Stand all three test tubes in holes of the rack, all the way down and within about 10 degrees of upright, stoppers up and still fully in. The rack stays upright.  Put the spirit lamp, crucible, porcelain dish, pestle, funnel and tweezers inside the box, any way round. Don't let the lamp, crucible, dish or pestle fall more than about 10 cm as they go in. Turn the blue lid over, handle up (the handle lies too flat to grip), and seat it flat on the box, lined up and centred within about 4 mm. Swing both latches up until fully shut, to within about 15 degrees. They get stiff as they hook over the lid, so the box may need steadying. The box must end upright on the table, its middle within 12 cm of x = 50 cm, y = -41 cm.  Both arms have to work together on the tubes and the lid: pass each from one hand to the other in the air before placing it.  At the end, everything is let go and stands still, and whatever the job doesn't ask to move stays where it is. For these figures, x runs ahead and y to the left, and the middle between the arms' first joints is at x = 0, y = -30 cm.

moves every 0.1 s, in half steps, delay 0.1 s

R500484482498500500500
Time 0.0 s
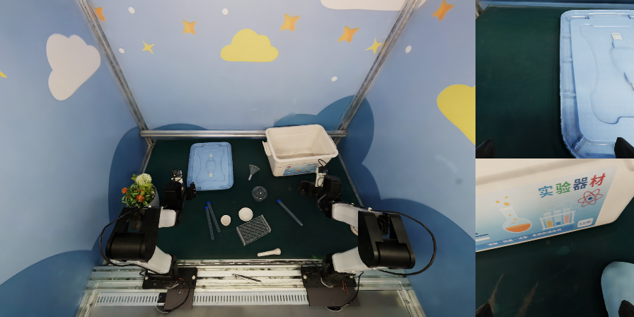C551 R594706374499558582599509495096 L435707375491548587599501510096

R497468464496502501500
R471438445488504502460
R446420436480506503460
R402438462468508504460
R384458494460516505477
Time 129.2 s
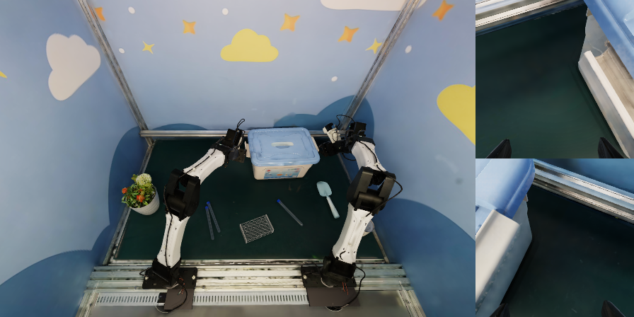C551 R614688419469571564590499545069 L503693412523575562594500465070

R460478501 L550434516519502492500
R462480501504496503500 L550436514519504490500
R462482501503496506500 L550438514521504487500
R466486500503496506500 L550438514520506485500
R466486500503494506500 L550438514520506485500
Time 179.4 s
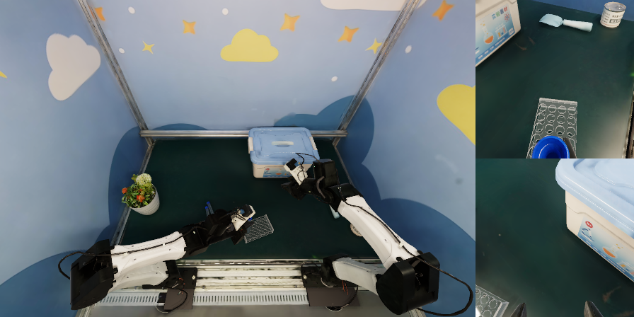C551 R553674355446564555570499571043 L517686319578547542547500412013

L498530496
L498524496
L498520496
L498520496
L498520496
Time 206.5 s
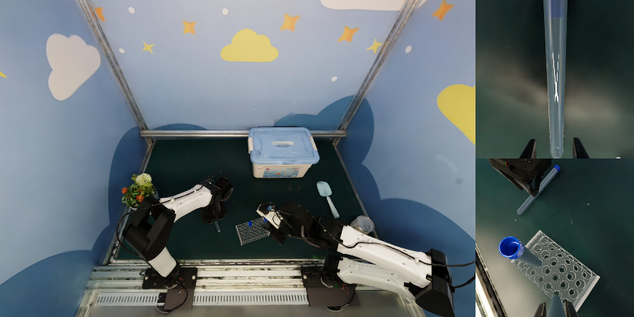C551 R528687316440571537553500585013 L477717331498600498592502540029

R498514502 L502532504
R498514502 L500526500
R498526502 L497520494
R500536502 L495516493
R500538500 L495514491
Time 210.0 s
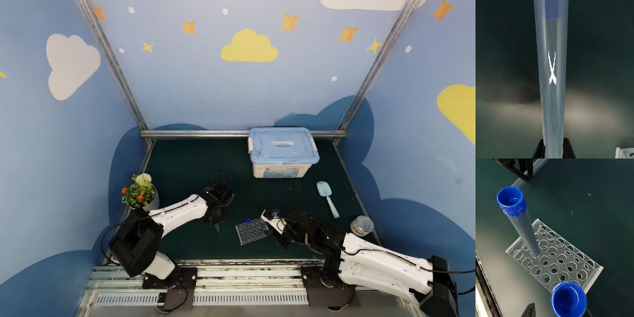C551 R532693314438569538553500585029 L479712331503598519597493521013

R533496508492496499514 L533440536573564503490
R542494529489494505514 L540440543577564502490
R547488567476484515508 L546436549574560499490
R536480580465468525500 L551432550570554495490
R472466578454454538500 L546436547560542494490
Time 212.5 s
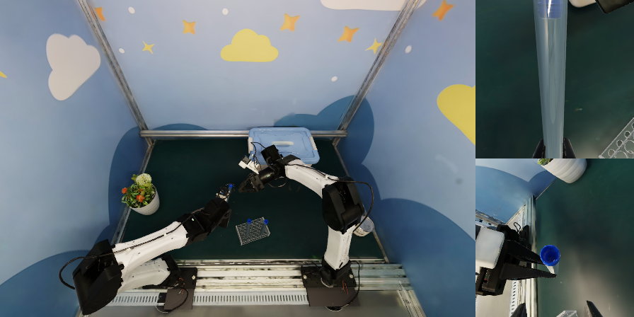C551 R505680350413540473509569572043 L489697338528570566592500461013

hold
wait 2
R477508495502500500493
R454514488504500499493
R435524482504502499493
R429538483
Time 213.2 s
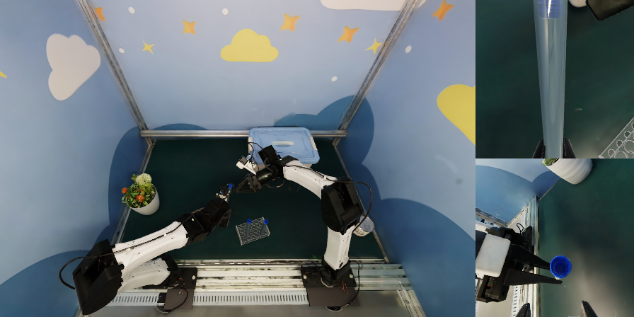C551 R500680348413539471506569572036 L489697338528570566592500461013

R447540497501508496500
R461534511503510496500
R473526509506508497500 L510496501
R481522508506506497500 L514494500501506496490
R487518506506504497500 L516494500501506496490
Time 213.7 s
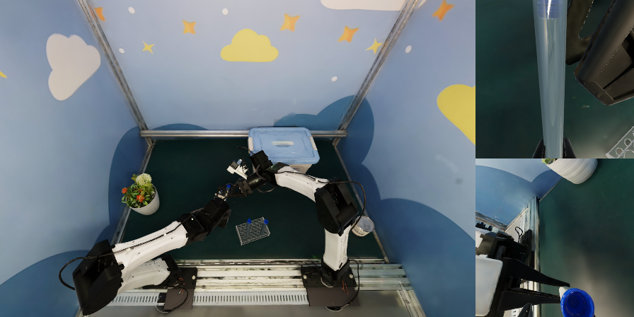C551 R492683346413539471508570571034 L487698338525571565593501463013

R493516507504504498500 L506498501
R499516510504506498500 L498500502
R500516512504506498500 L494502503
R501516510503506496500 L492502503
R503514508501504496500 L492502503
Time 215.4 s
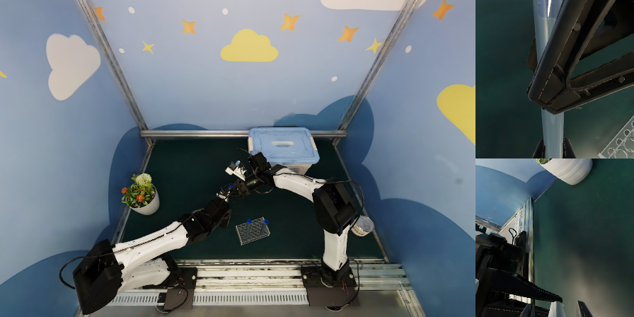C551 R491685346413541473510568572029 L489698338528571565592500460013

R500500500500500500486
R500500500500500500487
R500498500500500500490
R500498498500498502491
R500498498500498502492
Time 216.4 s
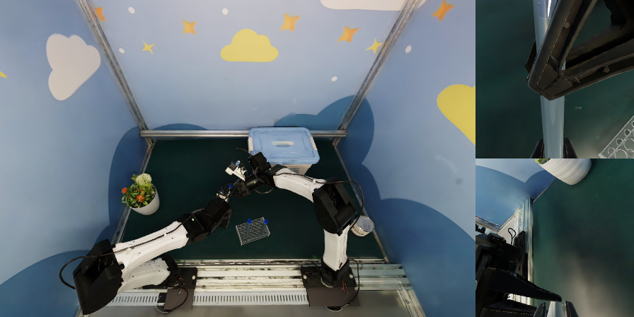C551 R491686346413541474510568573013 L489698338528571565592500460022

hold
hold
hold
L495484489
L489474475
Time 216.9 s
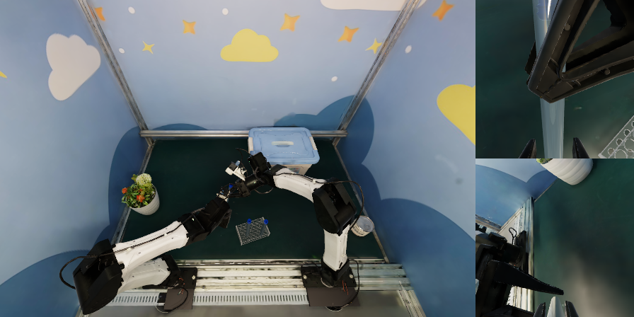C551 R491685346413541473509568573013 L489698338528571565592500460029

R521494493511502495490 L486468471
R542490485523502489490 L485466474
R579480468544502480490 L474474505
R606458462565502474490 L464480533
R626442460581504472490 L450474569500500500500
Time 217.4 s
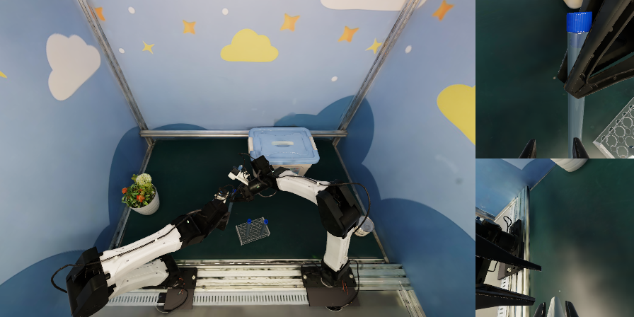C551 R497687341415547475511562578013 L487692335528570565592501460029

R634448461589504467490 L447468587500508500500
R632470463584504463490 L460470582500516500500
R627488470578504460490 L478474565500522498500
R599514483558506464490 L497480543502524498500
R574534493541506471490 L504482530503520496500
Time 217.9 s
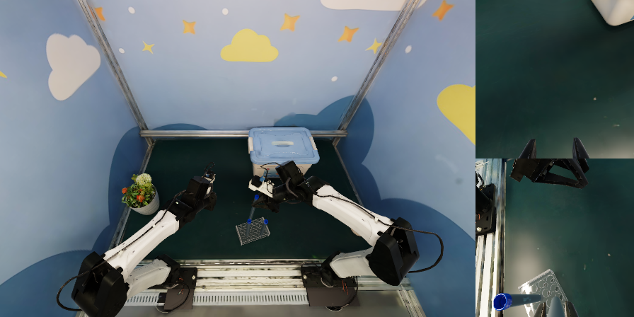C551 R519677331423563502516515598013 L474688351523572565594501465029

R545542504524506479490 L508486519503516496500
R530538510514508486490 L508486515503512496500
R518518516513508492490 L509486511503510496500
R510504519514508496490 L509488509505508495500
R506494519514506498490 L509490505503506496500
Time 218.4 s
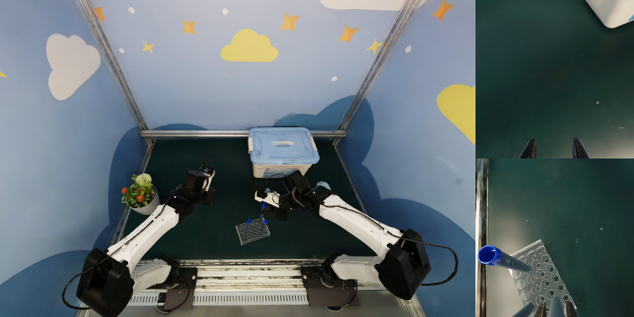C551 R526685329430571508516505599013 L474687354527572564592502460029

R506490517512506498490 L507492505503504496500
R508490515512506498490 L507492505503504496500
R508492515510508499490 L507492505503504496500
R508492515510508499490 L505492505503504496500
R507490511508506499490 L505492505503502496500
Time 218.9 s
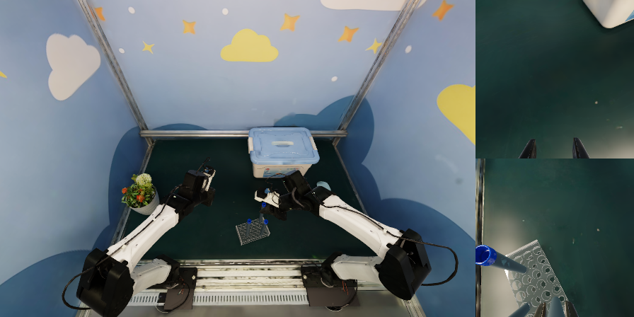C551 R526685330430570510516502599013 L474687354528572563591501458029

R505490507506504499490 L505494505
R503494506 L502496504
R500496502
hold
hold
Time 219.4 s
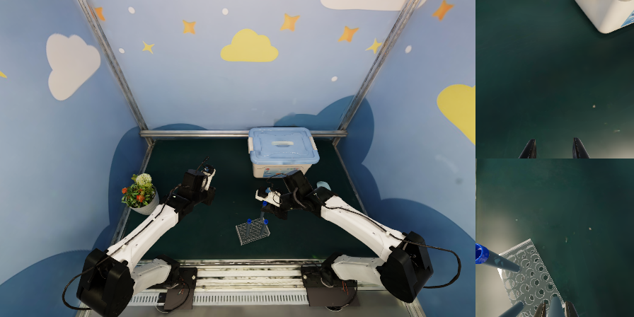C551 R527685331430571514518499598013 L475685355530571564591500458029

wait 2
R498504500
R498512500
R498518500
R498526500
R500530498
R498530498
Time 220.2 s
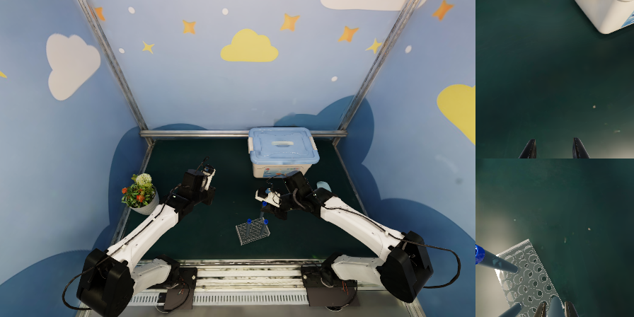C551 R527686331430570515519498598013 L475685355530570564591500458029

R498538500
R498546500
R498550500
R498554500
R500548500496500497490
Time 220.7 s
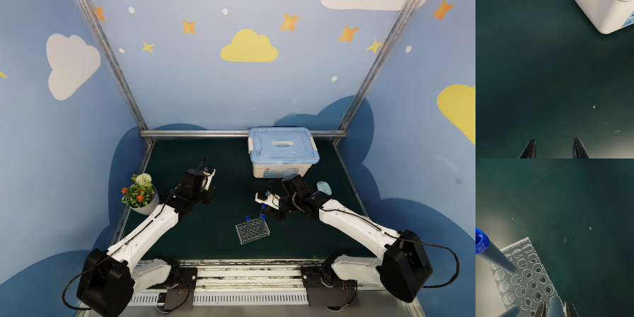C551 R527690331429569515519498598013 L475685355530570564591500458029

R498534502
R498522502
R498520500
R500518500
R500518500
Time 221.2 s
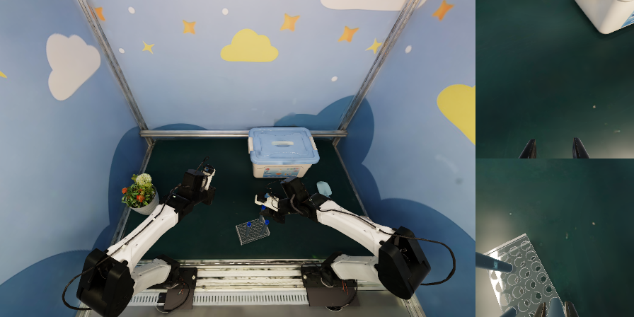C551 R527694331430569515519498598013 L475685355530570564591500458029

R500518500
R500518500
R500516500
R500510500
R500510500
R502510500
R502508500
R500508500
R500510498
R500508500
R502508500
R502508500
R502508500
R502508500498500498518
R502508500498500498518
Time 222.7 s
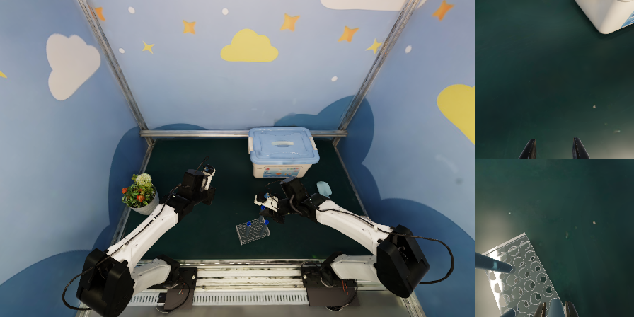C551 R527695332430569514519499598014 L475685355530570564591500458029

R502508498498500498514
R502498498
R500490498
R500490498
R520482496
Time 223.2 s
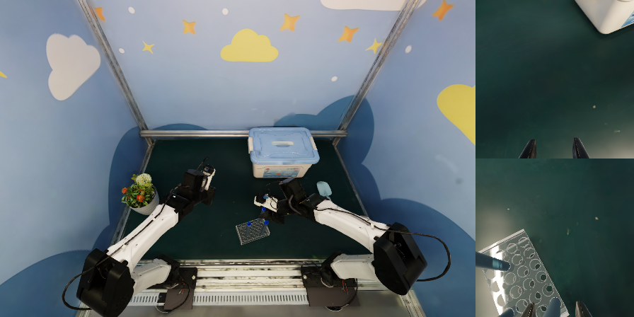C551 R527697332431571513519500598030 L475685355530570564591500458029

R539472491
R555442487
R558418477
R539396473494494501500
R521382475494492503500
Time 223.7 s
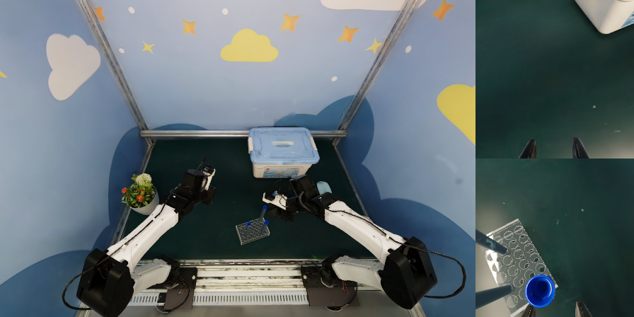C551 R536689333432571518523497597030 L475685355530570564591500458029

R508400471492492501500
R506426469488492502500
R506454469488494500500
R503464473490494501500
R501472480492496503500
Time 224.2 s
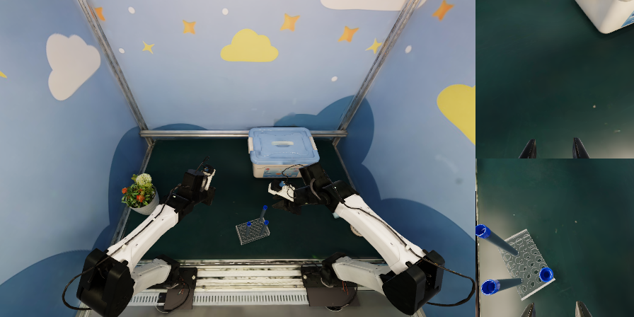C551 R538673332432571517521496598030 L474686355530571564591500458029

R500472484492496503500
R498476488495496505500
R497476490497496504500
R495482491497496504500
R495484493497496504500
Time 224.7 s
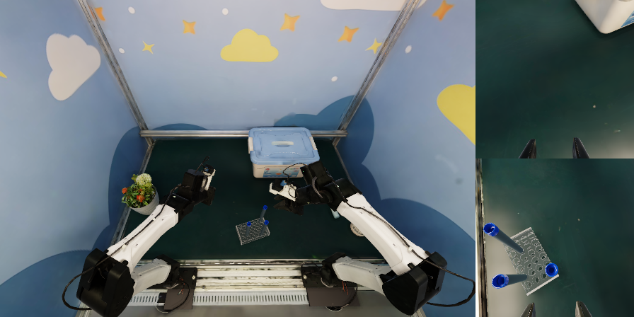C551 R539671330432572516520498598030 L474686355530571564591500458029

R493482493497496506500
R493482495497496506500
R493486495499498504500
R496492497
hold
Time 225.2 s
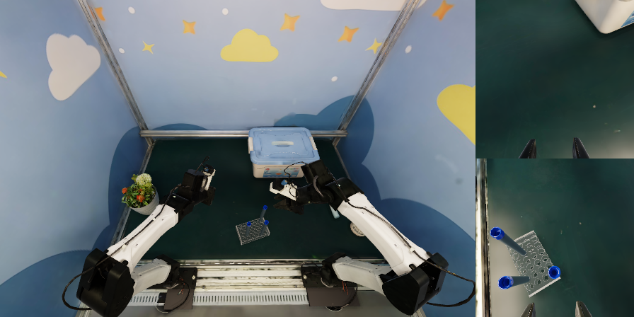C551 R538669330431571515519498598030 L474686355530571564591500458029

hold
hold
hold
hold
hold
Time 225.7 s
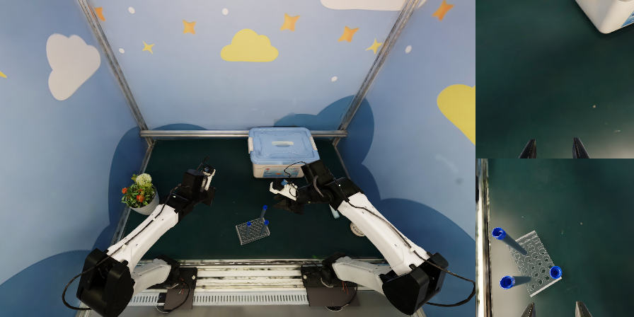C551 R538669330431571514519499598030 L474686355530571564591500458029

hold
hold
hold
hold
hold
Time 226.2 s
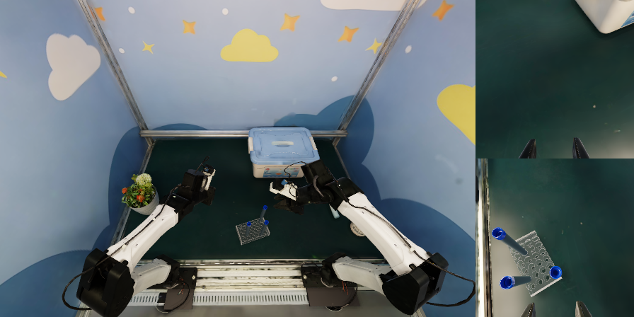C551 R538669330431571514519499598030 L474686355530571564591500458029

hold
hold
hold
hold
hold
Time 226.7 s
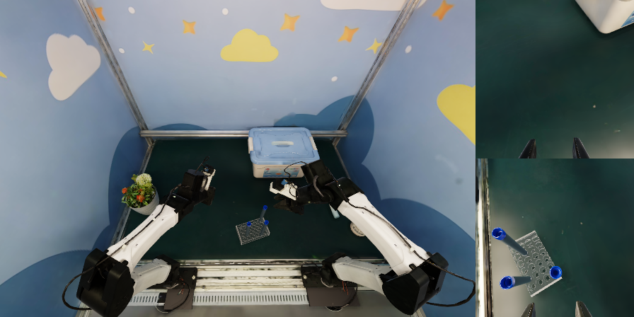C551 R538669330431571514520499598030 L474686355530571564591500458029

done
